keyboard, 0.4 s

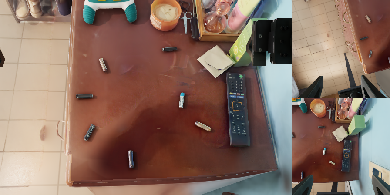R 260 415 281, 0 88 47, 100 -2 4, 94. L -256 459 265, 8 95 31, 97 0 -23, 62. Camera 732, 7 92 39, 100 -7 0

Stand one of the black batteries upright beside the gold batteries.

L> d23 f32 w8 k4 e9 j2 x21
